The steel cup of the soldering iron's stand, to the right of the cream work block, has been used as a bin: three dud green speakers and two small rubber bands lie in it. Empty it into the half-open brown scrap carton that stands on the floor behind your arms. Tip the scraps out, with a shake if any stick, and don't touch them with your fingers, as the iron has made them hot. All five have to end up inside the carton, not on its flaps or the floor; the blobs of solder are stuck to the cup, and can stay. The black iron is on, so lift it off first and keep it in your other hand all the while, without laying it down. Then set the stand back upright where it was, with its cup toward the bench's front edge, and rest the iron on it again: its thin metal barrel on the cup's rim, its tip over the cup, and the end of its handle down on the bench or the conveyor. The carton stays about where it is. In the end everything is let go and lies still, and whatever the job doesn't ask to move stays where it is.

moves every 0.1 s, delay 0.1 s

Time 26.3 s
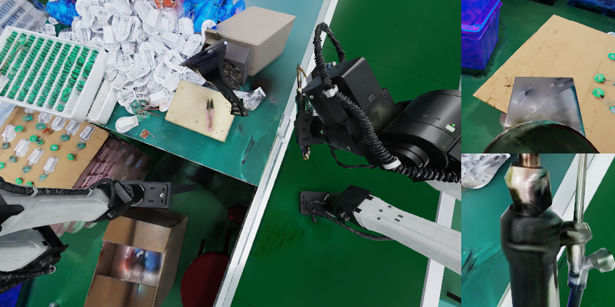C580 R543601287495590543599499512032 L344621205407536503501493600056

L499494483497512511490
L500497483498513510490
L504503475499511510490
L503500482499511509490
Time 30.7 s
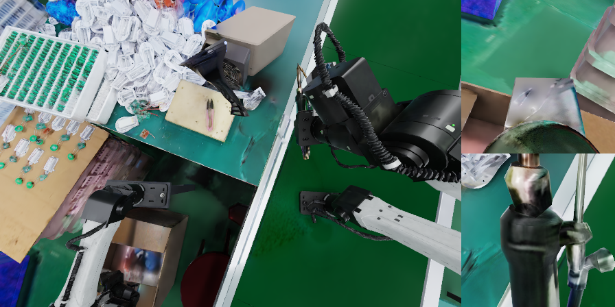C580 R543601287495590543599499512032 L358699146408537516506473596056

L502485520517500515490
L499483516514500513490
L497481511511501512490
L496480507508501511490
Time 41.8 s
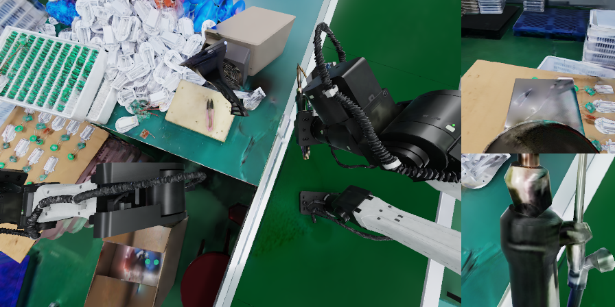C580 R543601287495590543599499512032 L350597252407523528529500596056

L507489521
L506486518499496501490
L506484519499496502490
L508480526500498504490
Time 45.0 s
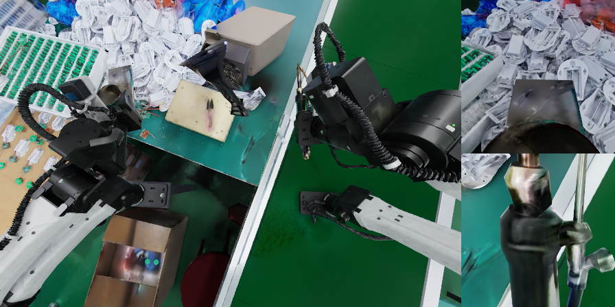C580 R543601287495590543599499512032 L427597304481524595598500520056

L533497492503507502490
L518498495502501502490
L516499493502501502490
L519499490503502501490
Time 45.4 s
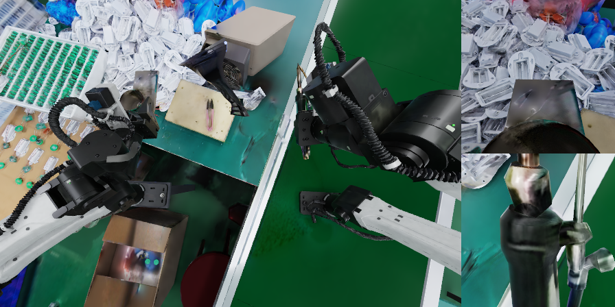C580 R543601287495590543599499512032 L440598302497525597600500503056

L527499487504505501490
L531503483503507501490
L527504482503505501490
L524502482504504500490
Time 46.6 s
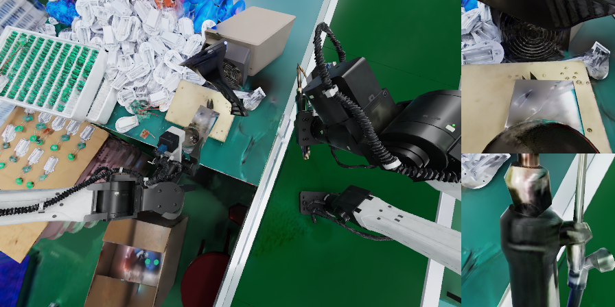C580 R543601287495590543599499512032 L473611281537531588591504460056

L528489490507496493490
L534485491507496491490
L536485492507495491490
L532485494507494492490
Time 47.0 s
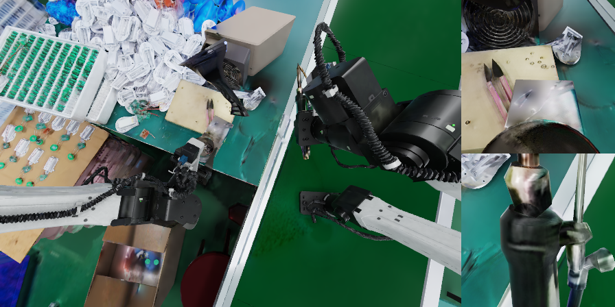C580 R543601287495590543599499512032 L483615276542532585589505454056

L533487494507494493490
L535490494508494493490
L528491496508494495490
L529494496508494495490
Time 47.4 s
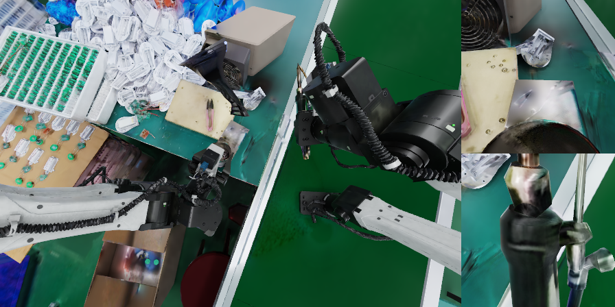C580 R543601287495590543599499512032 L494617272545531584588502452056

L531495497508494495490
L533503503508494497490
L531508508508493497490
L524510520508492498490
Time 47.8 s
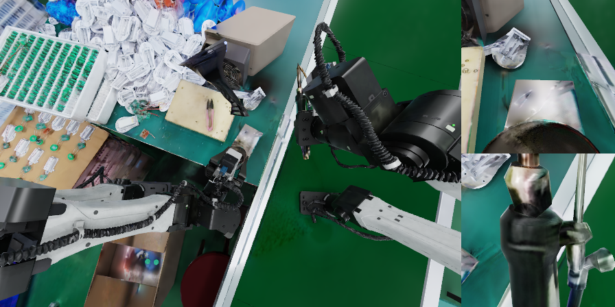C580 R543601287495590543599499512032 L505620271547530583587500451056

L521510529508490498490
L518508537508489497490
L519506538507489497490
L518504536507490497490
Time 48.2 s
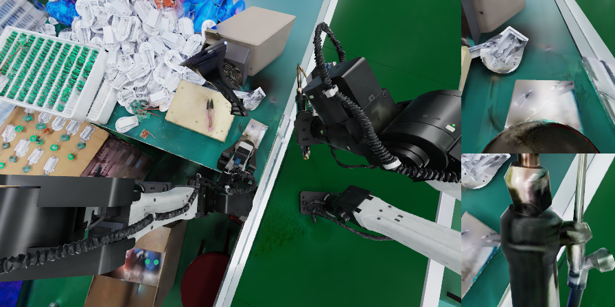C580 R543601287495590543599499512032 L511626279542527586590501456056

L516503534506490498490
L511501524506492499490
L508502521505493500490
L506503518505493501490
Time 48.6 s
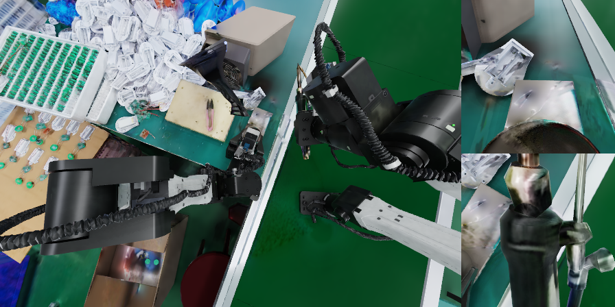C580 R543601287495590543599499512032 L516628288538524589592499461056

L506504519505492501490
L503504516504493502490
L502504514504493502490
L501504513504493502490
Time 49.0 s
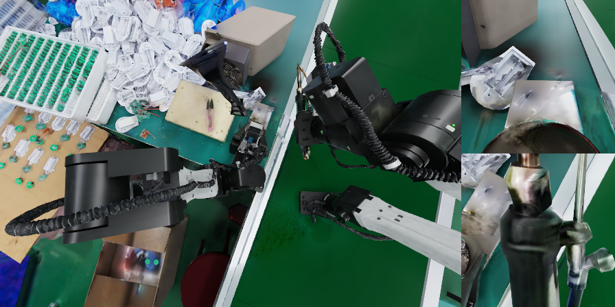C580 R543601287495590543599499512032 L518628292535523591593499464056

L502504513504493502490
L501505513504493502490
L501504513504493502490
L500504511504494502490
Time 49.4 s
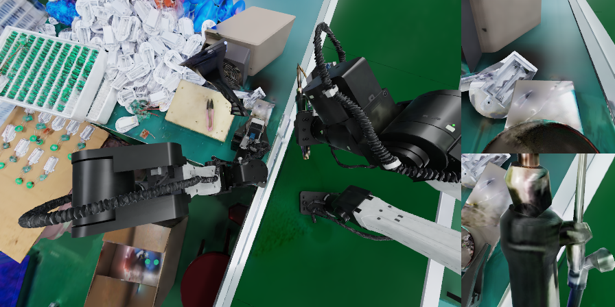C580 R543601287495590543599499512032 L519628295533523591594499466056

L500504509504494502490
L499504506503495502490
L499504505503495502490
L499504504503495502490
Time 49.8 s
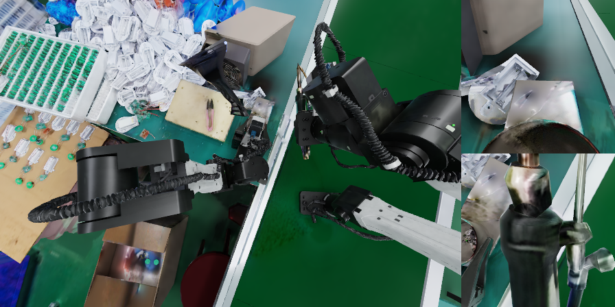C580 R543601287495590543599499512032 L519628297533523592594500467056

L499504504503495502490
L497503504503495501490
L495500503503495501490
L495498503503495500490
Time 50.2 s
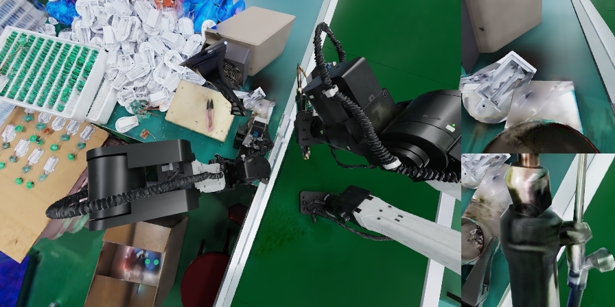C580 R543601287495590543599499512032 L520630297532522592595501467056

L497497502502497500490
L498498501
hold
hold
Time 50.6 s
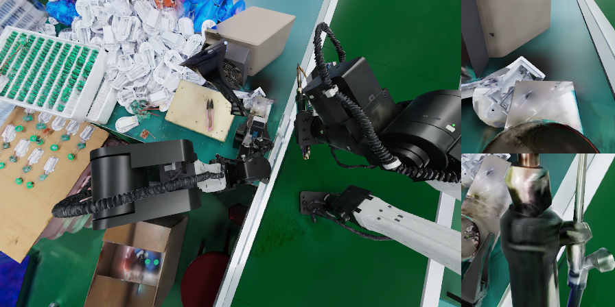C580 R543601287495590543599499512032 L519629298528520594596502471056

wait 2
L499504499
L499507499
L499510499498500501490
L499513499
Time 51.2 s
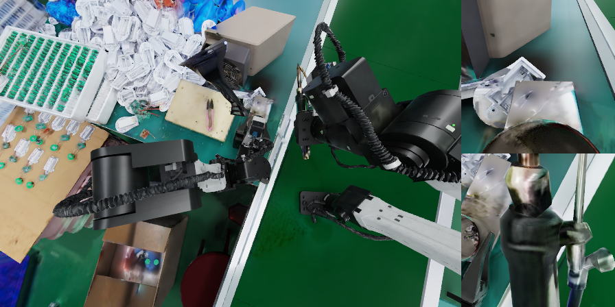C580 R543601287495590543599499512032 L519629298528520594596502471056

L499512499
L499511499
L500508499
L500506499
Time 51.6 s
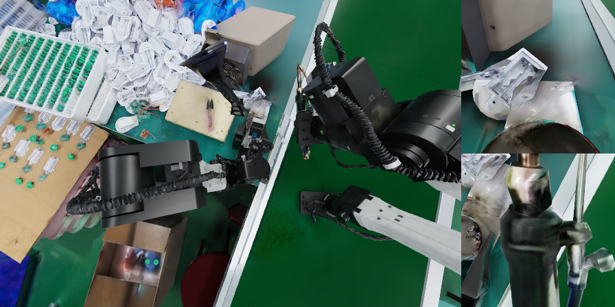C580 R543601287495590543599499512032 L518631298528521594596503471056

L500505499498501500525
L500505499498501500525
L500506499498501500522
L500507499
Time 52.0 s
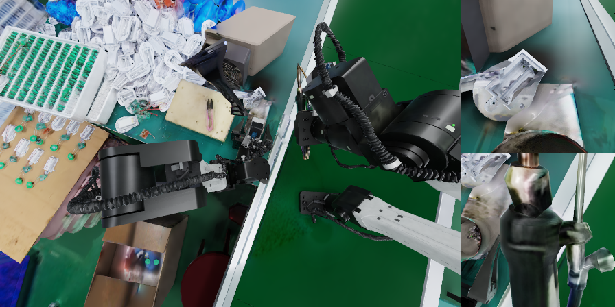C580 R543601287495590543599499512032 L518631298528520594596501471078

L500507499
L500507499498501503500
L500507499498501503500
L496506487498503504500
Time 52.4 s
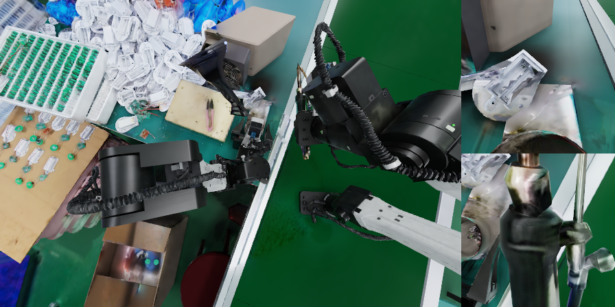C580 R543601287495590543599499512032 L519631298528520594596499472078

L492505475498504504500
L487501462498507504500
L482495453498509503500
L483486460499507501500
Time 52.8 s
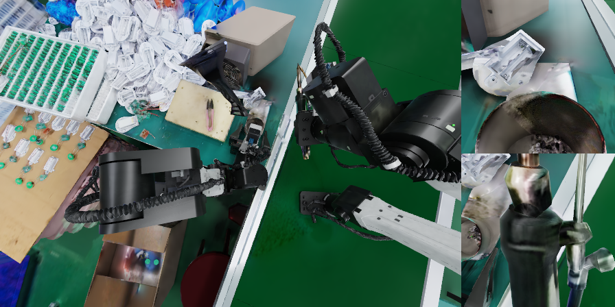C580 R543601287495590543599499512032 L517634292531523592595501467078

R496506492500495500490 L479482465498507501500
R493511484500490500490 L475481468497508501500
R491515478500486500490 L470482466497510503500
R488519476500483500490 L469481467495513504500
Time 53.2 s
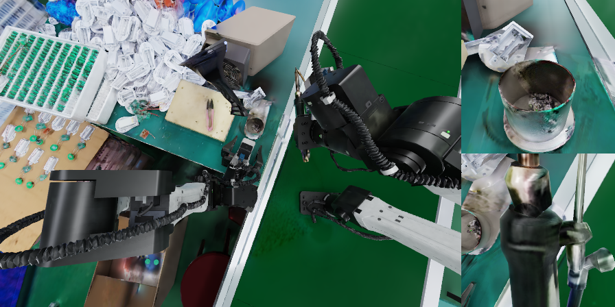C580 R543603284494591542599498516032 L511629280540526588591501459078

R485521477500482501490 L467481469494515505500
R484523478500483501490 L467484472493515506500
R483527478500483502490 L466485475492517508500
R483530479501484503490 L464489477492519511500
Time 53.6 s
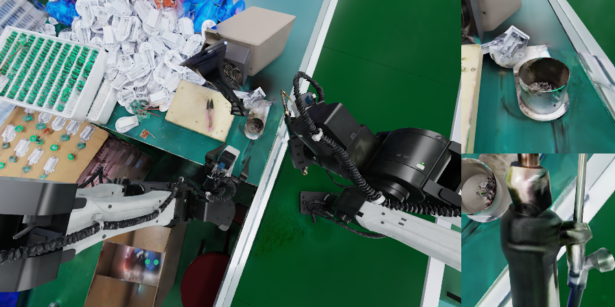C580 R540610276490591540595497532032 L502620272551530581585497448078

R484527483501487503490 L465495482493518512500
R484529486501489503490 L464497484493520515500
R482532489501490504490 L461500485493522519500
R485529492501492504490 L464504487495520519500
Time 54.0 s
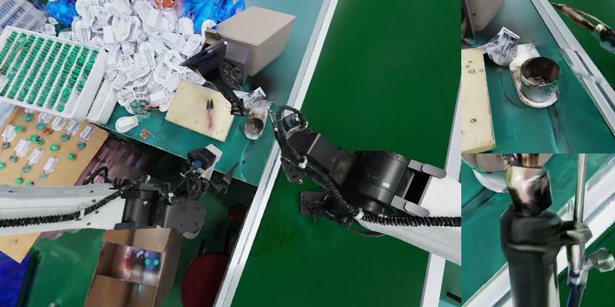C580 R538620270485591538590496544032 L494611268563536569576492436078

R486531494501494504490 L473514491498514517500
R484531498501496504490 L484526492500510518500
R486530499501497504490 L490526493500508516500
R489525500501498503490 L493518495500506510500
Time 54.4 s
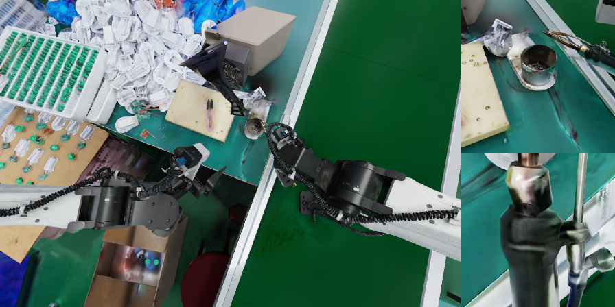C580 R536630268483592537587496549032 L488609266567543561569495428078

R490513501501499505490 L495512497501504507500
R490506501501499504490 L496510497501503505500
R493503500501499503490 L497508498501502504500
R495503499 L497506499
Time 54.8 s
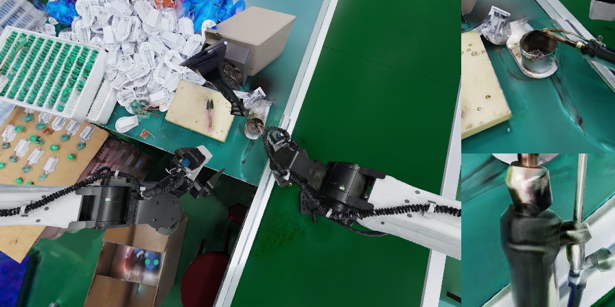C580 R535634268481591538587498549032 L487612265565547559567499426078

R497504498499499501531 L499504499
R498504498499499501531
R499504498499500500527
R501505497
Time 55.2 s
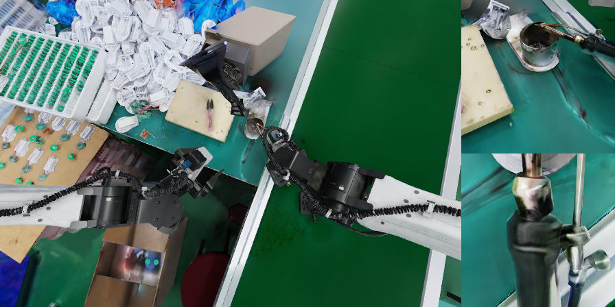C580 R533634269479590539587499550060 L486613265565548559566501425078

R502505497
R502503498
R502501498
R501485499
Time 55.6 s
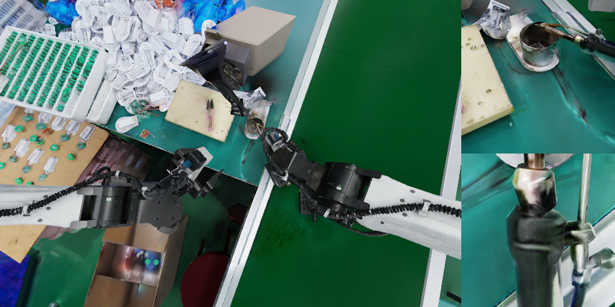C580 R533635268480590538587498550061 L486613265565548559566501425078

R501474499
R501464499
R500468500
R504474498
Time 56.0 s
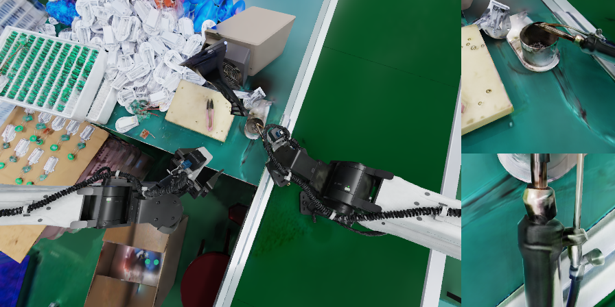C580 R532629269478590538587500550061 L486613265565548559566501425078

R507480496498500497500
R506478497
R504476498
R504479498
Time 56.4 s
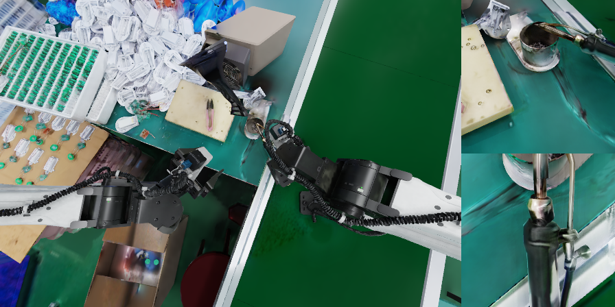C580 R532624268479590538587500550061 L486613265565548559566501425078

R505482498
R505483498
R504482498
R503481499
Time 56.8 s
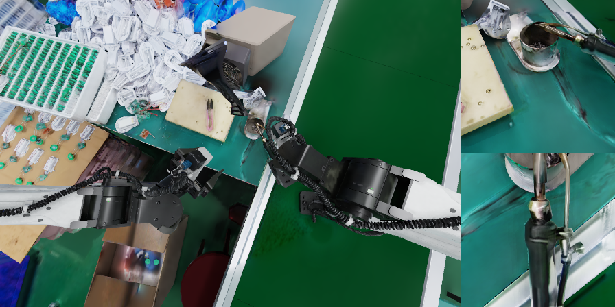C580 R533621268479590537587499550061 L486613265565548559566501425078

R503483499
R503487499
R503489499
R503490499
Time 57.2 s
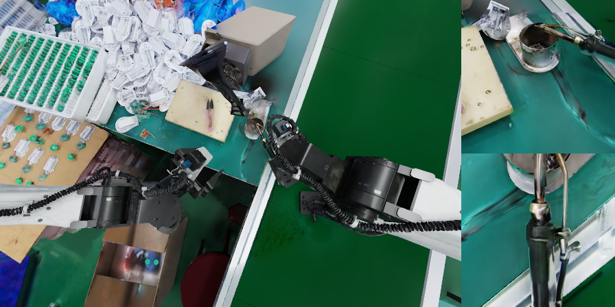C580 R533619268480591537587499550061 L486613265565548559566501425078

R502490499
R502490499
R501491500
R502495500
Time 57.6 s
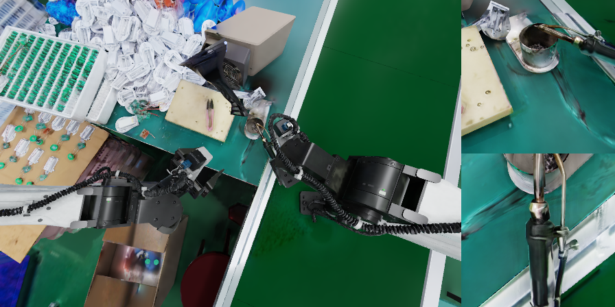C580 R533617268479590537587499550061 L486613265565548559566501425078

R502499499
hold
hold
hold
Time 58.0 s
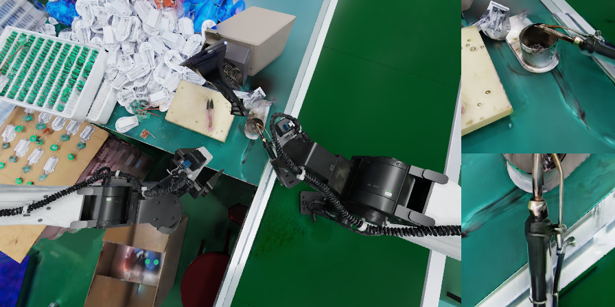C580 R533616268480591537587499550061 L486613265565548559566501425078

hold
hold
hold
hold
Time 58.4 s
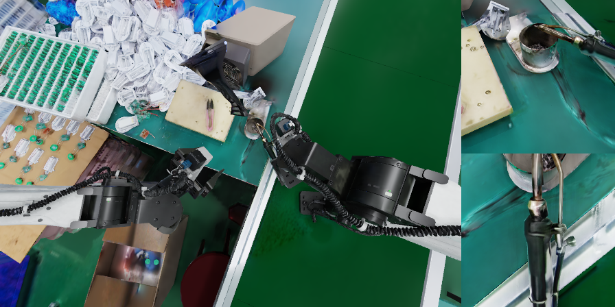C580 R533616268480591537587499550061 L486613265565548559566501425078

hold
hold
hold
hold
